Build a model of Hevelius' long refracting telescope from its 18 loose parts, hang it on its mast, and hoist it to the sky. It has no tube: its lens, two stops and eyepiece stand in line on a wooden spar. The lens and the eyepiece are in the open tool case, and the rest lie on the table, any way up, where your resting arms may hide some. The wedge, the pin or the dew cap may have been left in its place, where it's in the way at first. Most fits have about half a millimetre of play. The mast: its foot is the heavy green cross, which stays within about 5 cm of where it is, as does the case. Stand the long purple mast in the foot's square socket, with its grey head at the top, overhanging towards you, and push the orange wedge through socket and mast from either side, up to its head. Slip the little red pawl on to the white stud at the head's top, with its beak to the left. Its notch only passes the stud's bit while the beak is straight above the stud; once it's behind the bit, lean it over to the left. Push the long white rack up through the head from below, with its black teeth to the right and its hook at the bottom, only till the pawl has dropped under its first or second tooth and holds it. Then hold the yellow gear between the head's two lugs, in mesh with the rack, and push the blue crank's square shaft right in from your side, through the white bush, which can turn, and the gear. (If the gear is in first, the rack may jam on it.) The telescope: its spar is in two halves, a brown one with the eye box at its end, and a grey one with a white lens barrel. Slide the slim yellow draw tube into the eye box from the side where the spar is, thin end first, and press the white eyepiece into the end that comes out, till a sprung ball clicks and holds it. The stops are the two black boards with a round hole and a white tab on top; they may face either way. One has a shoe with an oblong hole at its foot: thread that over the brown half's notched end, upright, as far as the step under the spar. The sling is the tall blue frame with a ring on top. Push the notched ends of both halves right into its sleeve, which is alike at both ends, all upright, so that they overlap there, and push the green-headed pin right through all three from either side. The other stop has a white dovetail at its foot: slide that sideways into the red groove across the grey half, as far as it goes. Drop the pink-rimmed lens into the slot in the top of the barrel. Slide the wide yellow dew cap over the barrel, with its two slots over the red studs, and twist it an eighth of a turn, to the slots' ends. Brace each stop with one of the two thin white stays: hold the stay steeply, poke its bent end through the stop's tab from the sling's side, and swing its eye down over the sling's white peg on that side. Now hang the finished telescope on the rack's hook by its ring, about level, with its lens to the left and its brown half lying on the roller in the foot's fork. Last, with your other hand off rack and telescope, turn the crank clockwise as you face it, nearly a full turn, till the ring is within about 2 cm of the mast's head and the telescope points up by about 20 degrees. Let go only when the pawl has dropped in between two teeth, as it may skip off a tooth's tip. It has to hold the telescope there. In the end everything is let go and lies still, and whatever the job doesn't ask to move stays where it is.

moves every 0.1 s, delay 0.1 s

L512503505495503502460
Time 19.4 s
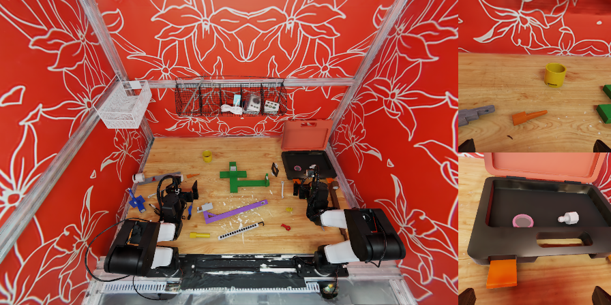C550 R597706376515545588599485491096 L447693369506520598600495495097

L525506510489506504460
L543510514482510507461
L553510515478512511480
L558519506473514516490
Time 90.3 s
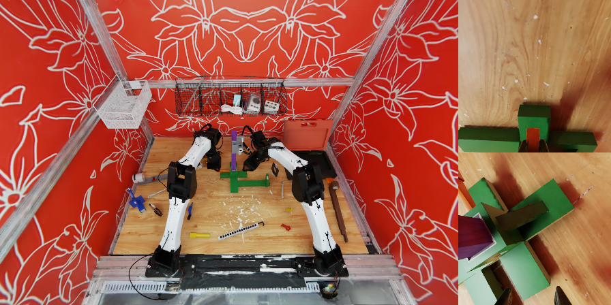C550 R520708399453588508551520584034 L484707395521598497497504600010

L509501500
L508500500
L508500500
L507500500
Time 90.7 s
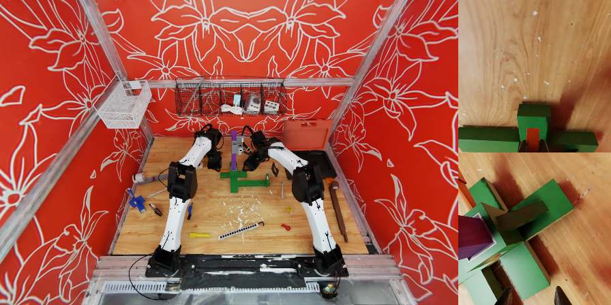C550 R520708399453588508551520584034 L485708395521598497497503600010

L504500500
hold
hold
hold
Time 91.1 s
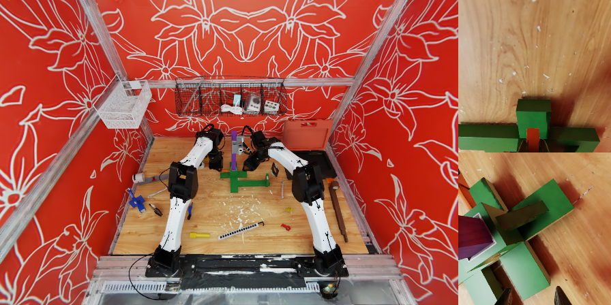C550 R520708399453588508551520584034 L486708395521598498497503600010

hold
L502501500500500500508
L505501500
L509501500
L512501500
L514501501
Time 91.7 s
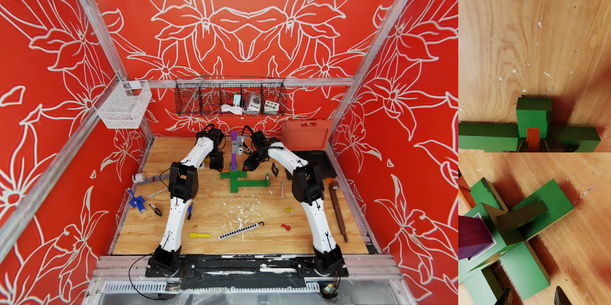C550 R520708399453588508551520584034 L488708395521598498497503600010

L514500500
L513499500
L513499500
L511499500
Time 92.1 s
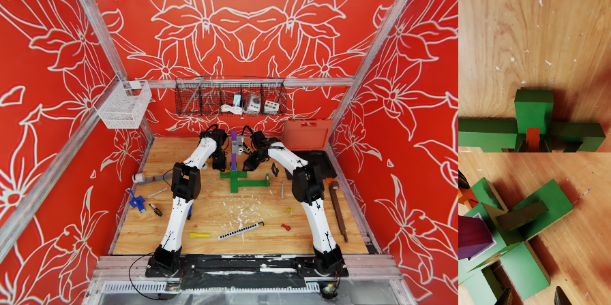C550 R520708399453588508551520584034 L491708395521598498497503600010

L511499500
L511499500500501501500
L510499500
L511499500
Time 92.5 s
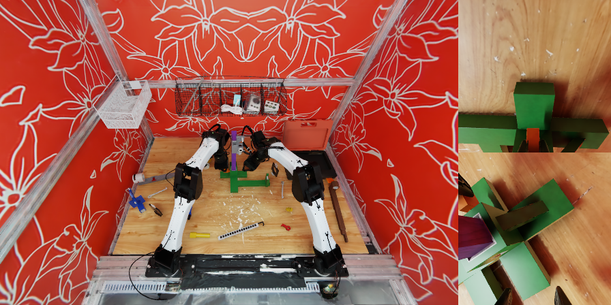C550 R520708399453588508551520584034 L493708395520598497496504600010

L513499500501501501500
L512499500
L512500500
L512500500
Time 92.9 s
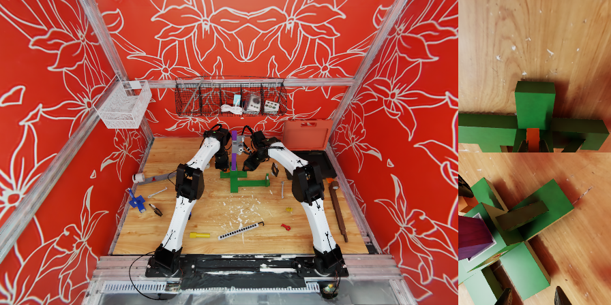C550 R520708399453588508551520584034 L493708395518598497496504600010

L512500501
L512500501
L512500501
L511500500
L511500500
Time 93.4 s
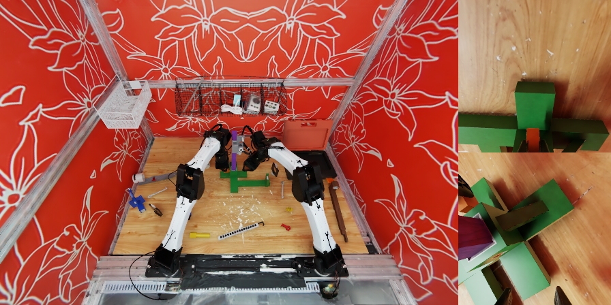C550 R520708399453588508551520584034 L493708395516599497496504600010

L511500500
L510500500500501497500
L510500500500501497500
L508500500500501497500
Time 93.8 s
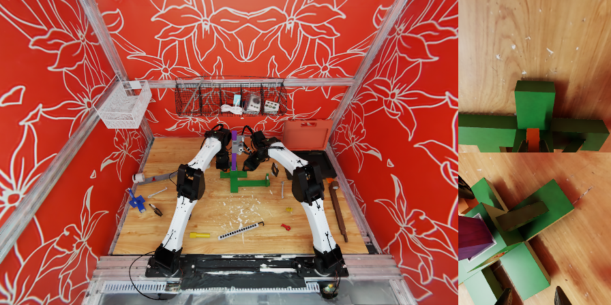C550 R520708399453588508551520584034 L495708395516599498497503600010

hold
hold
hold
R500499500500500500495 L500499499499500498514
R500500500500500500495 L500499499499500498512
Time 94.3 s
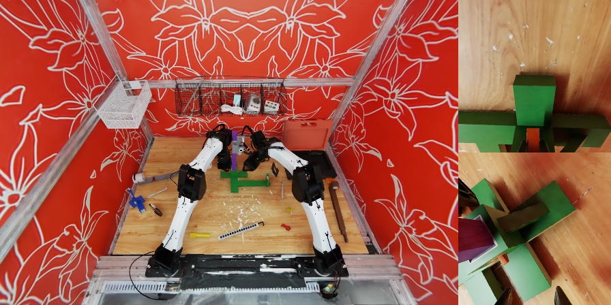C550 R520708399453588508551520584032 L497708395519598498497502600015

L495500499499500501507
L494501497
L494500497
L494500497
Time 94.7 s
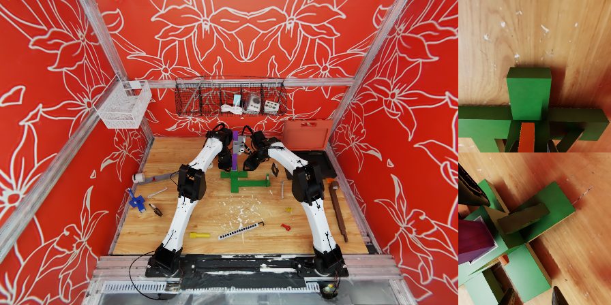C550 R520708399453588508551520584030 L497708396520598499497502600022

L490493495498500503500
L486486493496499503500
R510492493499500498500 L483491488493499505500
R521485487497500495500 L480500485491499507500
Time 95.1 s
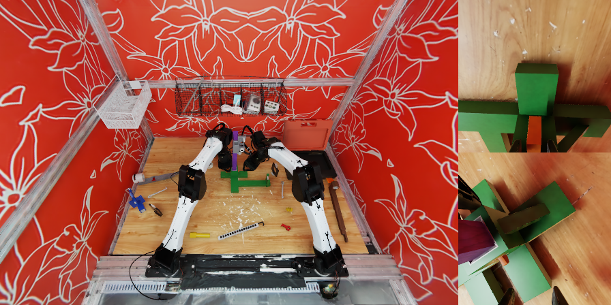C550 R520708399453588508551520584030 L498705394522597496497504600022

R529479476496500493500 L478513485490499509500
R534471469496500491500 L478521490491499510500
R536468468497500491500 L479523493492499510500
R534469467498499490500 L477527493491499510500
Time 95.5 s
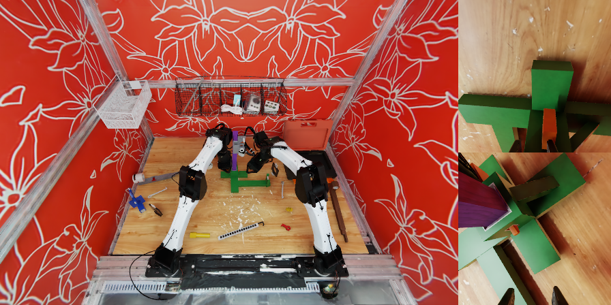C550 R526703392458591503552521583030 L498705392522597491498509600022

R534476463497499489500 L476531493491499511500
R535482459495499487500 L474535492490500511500
R529487468496499489500 L474535492490500511500
R528488467496498489500 L470531493491500511500
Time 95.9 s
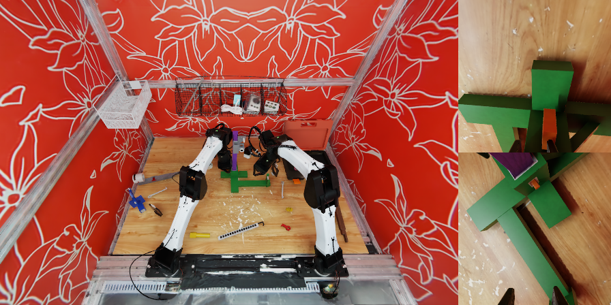C550 R534696382465594500553519582030 L498705392522597491498510600022

R528489463496498488500 L467527494491500511500
R531488455495497487500 L464523494492500512500
R525488464497497489500 L466522493492500512500
R525489464497497489500 L460514496495500512500
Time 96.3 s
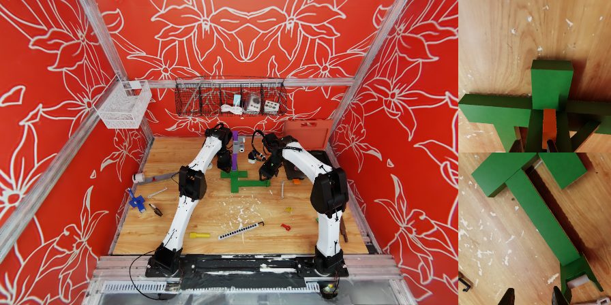C550 R541694373474596496555518582030 L498705392524597490501510599022

R525493461497497487500 L454507498497500512500
R527496453495496485500 L449500501499500513500
R523495462496497488500 L451499502500499513500
R523496462497497488500 L450488506504500513500
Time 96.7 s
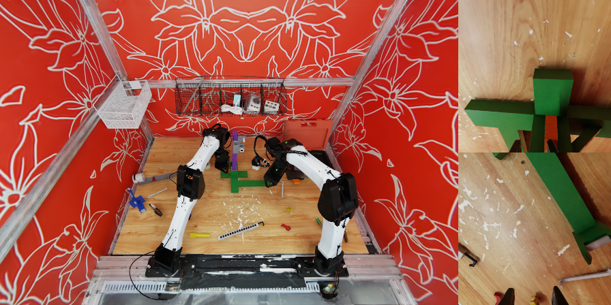C550 R547693362483598493554515583030 L493705392523597488502512599022

R524499460497497486500 L451475509508502510500
R526502452496497484500 L450463512512504509500
R521500462497498487500 L456461511512503508500
R521503463498498487500 L458457502511505509500
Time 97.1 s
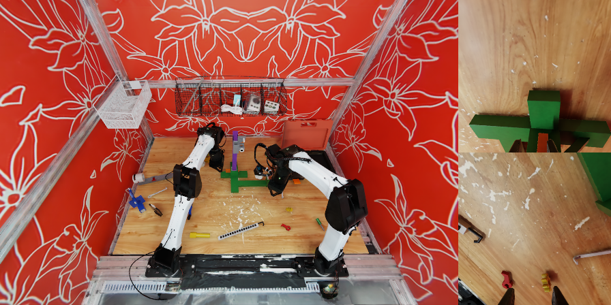C550 R551693351494599490552512584030 L485702394521597491506508600022

R521508462498498485500 L461457493509507510500
R522512455497497483500 L460456486508508511500
R518507467498498487500 L462464487506506511500
R516509473499499488500 L474479489507505511500
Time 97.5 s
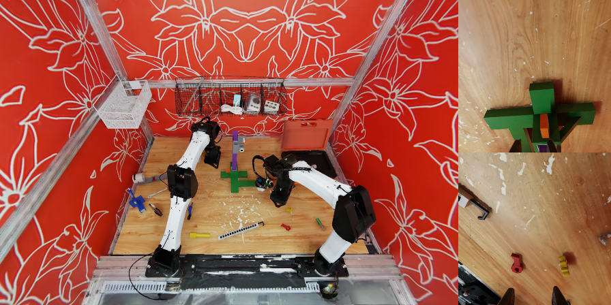C550 R555697339506599486550509586030 L482692392520598496514501599022

R514510477500499489500 L485493492508505510500
R513513476500499489500 L493500495509505510500
R510511479501499490500 L498496505513505508500
R509506487502500493500 L497490510514504507500
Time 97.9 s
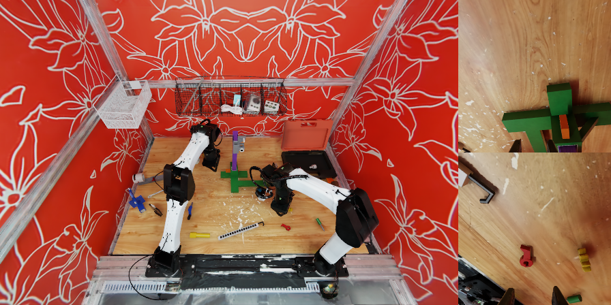C550 R557702332514598484549507587030 L483695387516598494520502598022

R508506491502500494500 L492489511513501507500
R508506493502500495500 L487489512512499507500
R508507492502499495500 L486490510510498507500
R508506492501499495500 L487490509509498507500
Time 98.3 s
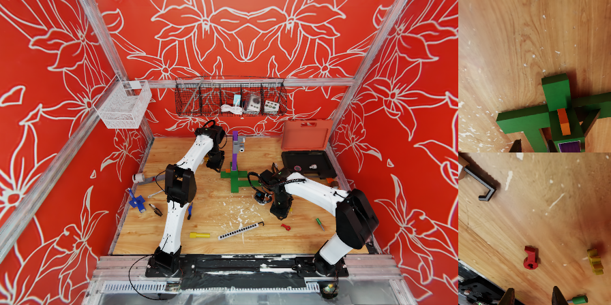C550 R557704330517597485549505587030 L487697387517599498523498597022

R507505493501499496500 L488490508509498507500
R507505493501499496500 L488491507509498507500
R507505493501499496500 L486491507508498507500
R508503494501500496500 L484488508508497507500
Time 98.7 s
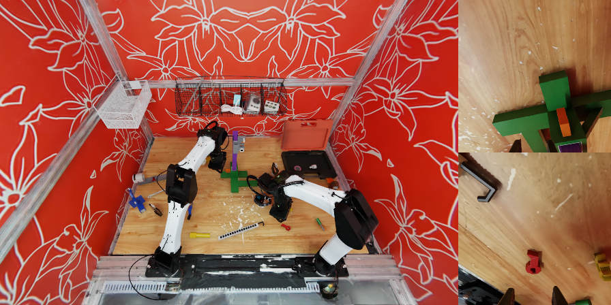C550 R557707329518597485549504587030 L489699387516599499525497597022

R507500496501500496500 L482485509509497507500
R508499497501500496500 L481485508508496507500
R508499497501499496500 L481485507508496507500
R508499496501499496500 L481485507507496507500
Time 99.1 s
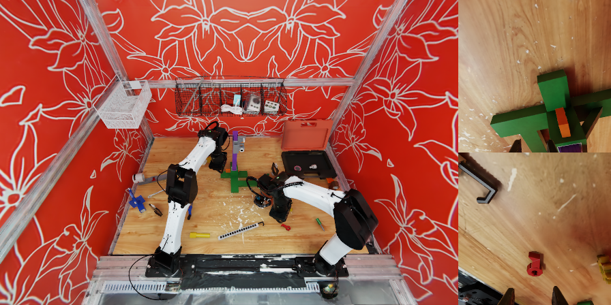C550 R557707329518597485549504587030 L489698388516599500525496597022

R507498496501499497500 L483486507507497506500
R505498497 L486491506505497505500
R504498498 L490497504503498504500
R503499498 L493503502501499503500
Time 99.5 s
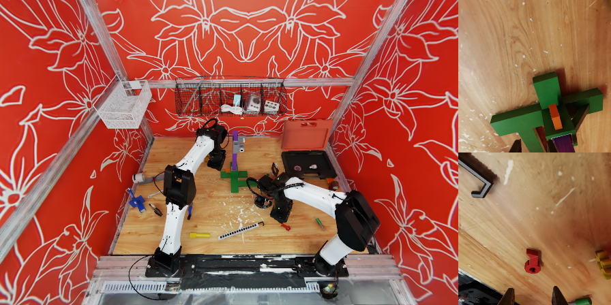C550 R558707329520597488549501587030 L486694389512599507524490597022

R502500497 L495504501
R502500498 L498503501
hold
hold
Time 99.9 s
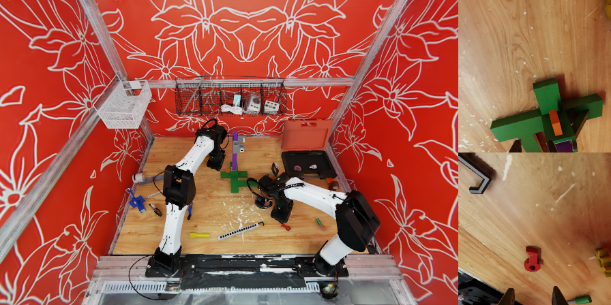C550 R559707328521597487549501587030 L485695389510599507524491597022

hold
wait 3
R502506499
R504512498499501500500
R505519498
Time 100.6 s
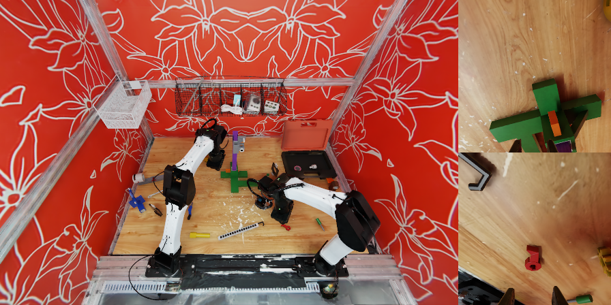C550 R560708327523596485549502587030 L485695389510599507524491597022

R501521501
R499517504502501502500
R497515506503501503500
R497515507503501503500
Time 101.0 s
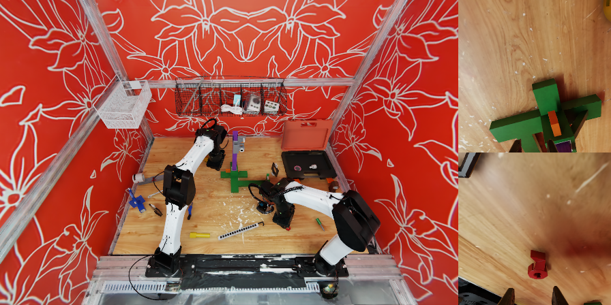C550 R562713325523596485549502587030 L485695389510599507524491597022

R498515506502501502500
R498513506
R498512506
R499513505
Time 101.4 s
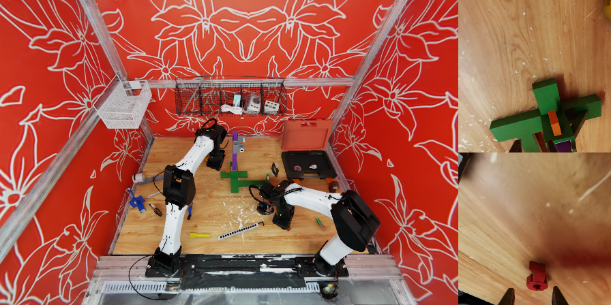C550 R562715325522596486549502587030 L485695389510599507524491597022

R500514504
R500513504
R499510505
R498508505
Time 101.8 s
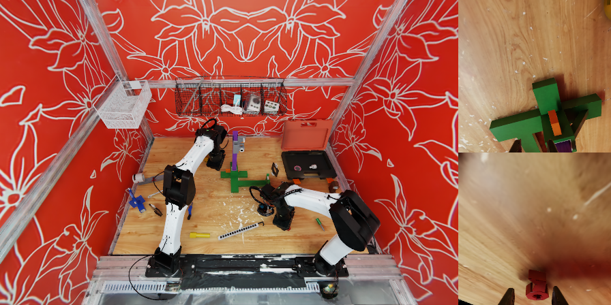C550 R563718325522597486549502587030 L485695389510599507524491597022

R498506505
R499506505
R499506504
R499505503
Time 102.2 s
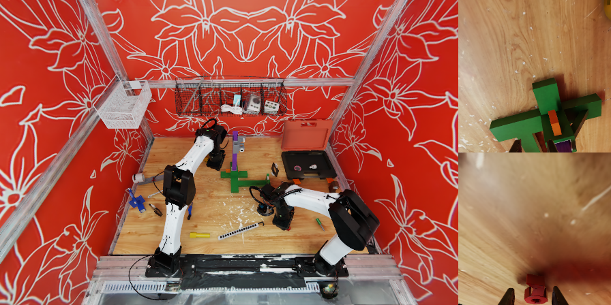C550 R562719325522597486550502587030 L485695389510599507524491597022

R499503502
R499501502
hold
hold
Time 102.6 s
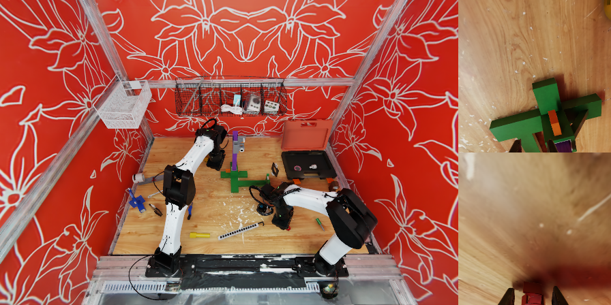C550 R562719326521597486550502587030 L485695389510599507524491597022

hold
R500499500500500500471
R500499500500500500471
R500499500500500500488
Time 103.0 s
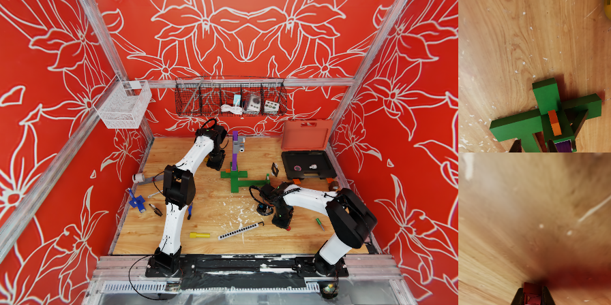C550 R562719326521597486549502587013 L485695389510599507524491597022

R500499500500500500488
R500499500500500500488
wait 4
L494496499506504501500
L489491497512508502500
L489481493523515503500
L494463497535521503500
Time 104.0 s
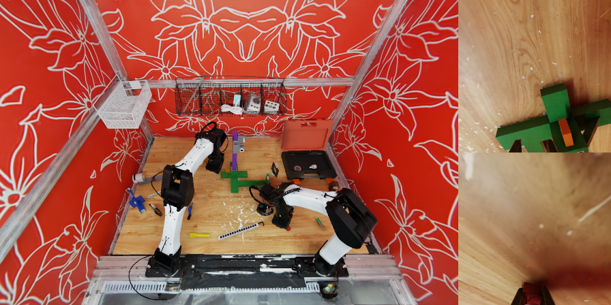C550 R562719326521597486549502587013 L483699384509599508529490595022

L502452502544524503500
L509450507548526503500
L516453508550525504500
L518455508550523505500
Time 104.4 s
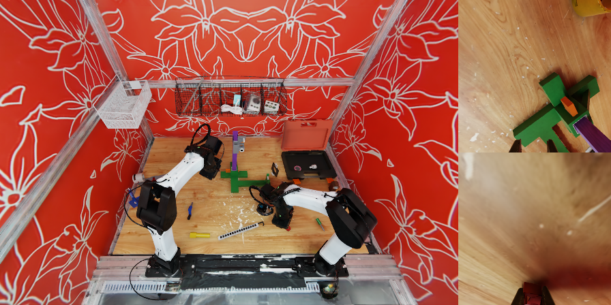C550 R562719326521597486549502587013 L481689378512591540551460576022

R501487501 L522451508552519504500
R502473502501500500490 L526445508554517502500
R511460510506501501490 L532438505556513500500
R521451517511501502490 L536433503557510498500
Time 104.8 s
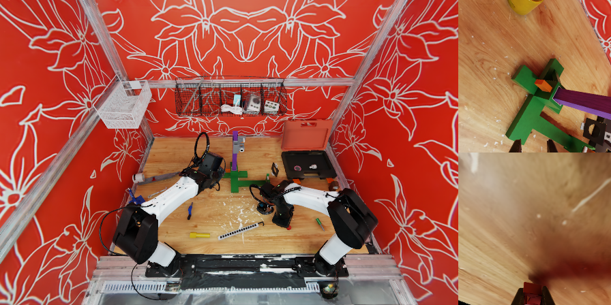C550 R562714327521597487550501587013 L488683374520568570567438541022

R529449528518503502490 L544427500558505494500
R531450537523504501490 L547422497558501490500
R522451545528506503490 L550418494554496485500
R514450550531507504490 L550418491550492481500
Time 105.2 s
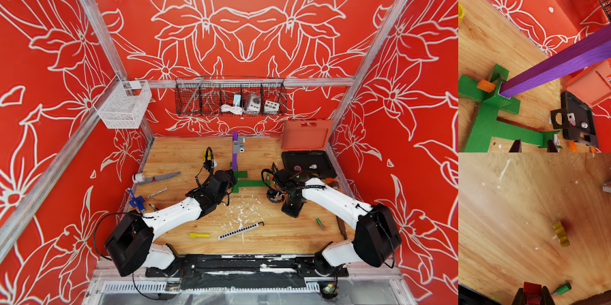C550 R571698338516599507557485581013 L505672370531529590568427500022

R502446552533509507490 L544426490541490480500
R495442554536511510490 L537432489534489479500
R484439553537512513490 L527435492527489479500
R478436551538514516490 L521438492522490479500
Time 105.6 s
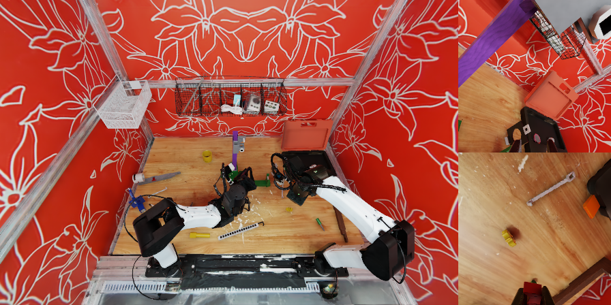C550 R572682350510594534564468569013 L524662368529497596562424479022

R470433548537516520490 L507452493515492484500
R464431545537517523490 L499466495510495489500
R457429540536518526490 L494476497506496492500
R454428536535518528490 L496481497505498494500
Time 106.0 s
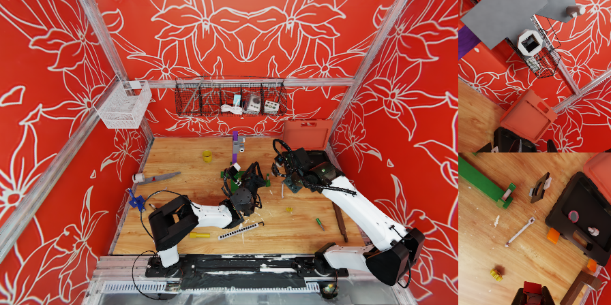C550 R563666361502581559578462550013 L526654367522485596556421475022

R450428531534519531490 L498484497504499495500
R448430529532520533490 L500485497504500496500
R444434525530520534490 L501487497503500497500
R443435522529520536490 L501491498502500498500
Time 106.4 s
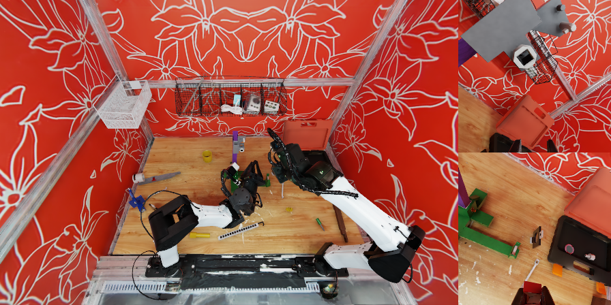C550 R547649366494563577591472531012 L525651367520482596553420473022

R442437517527520537490 L501496498
R441437513526520539490
R444444510524519537490
R448453508521517535490
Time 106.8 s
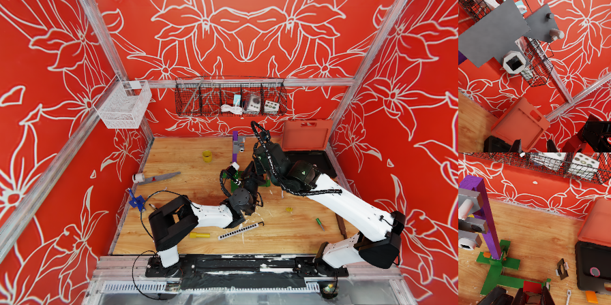C550 R527636368490545589599493515012 L525650367520480596553420472022

R459464511517514529490
R466470515514512525490
R479474513511509520490
R488477508509507516490
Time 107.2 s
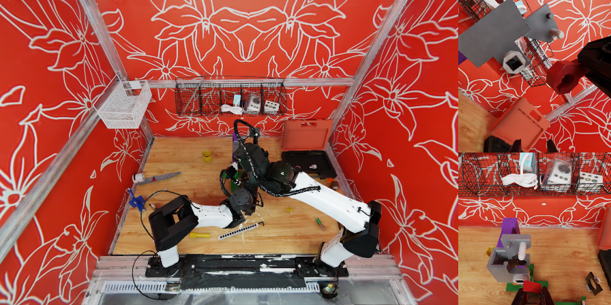C550 R516632371492535593600508505012 L525650367520480596553420472022

R494479502508504513490
R494479501508503512490
R493481501507502511490
R494482500506502510490
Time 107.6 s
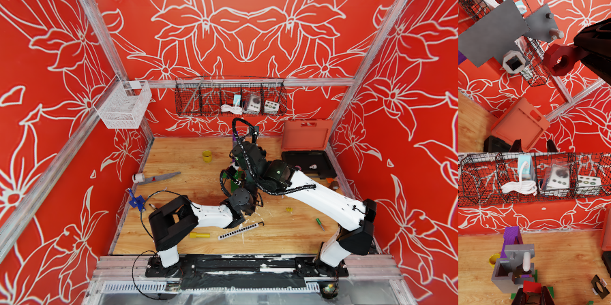C550 R516631372493532594599511503012 L525650367520480596553420472022

R495485500505502509490
R496487501504501507490
R498491501503501505490
R498495501502500503490
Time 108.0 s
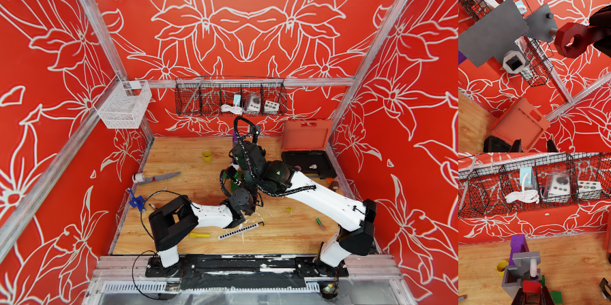C550 R515627372493528596598518502012 L525650367520480596553420472022

R499498500
hold
hold
R500502499
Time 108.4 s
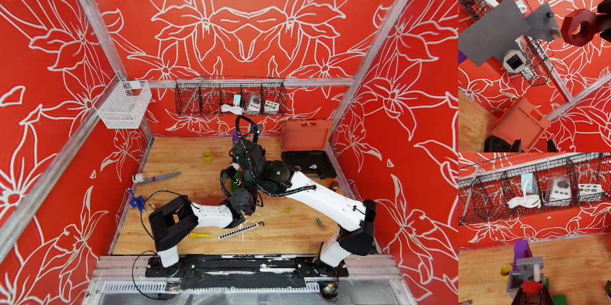C550 R515626372492527596598520502012 L525650367520481596553420473022

R500503499
R500502499
R501502500
R501502500
R501502500
R501502500
R502503501501501497490
R503503502504502495490
R505502505504503495490
R506498507505503497490
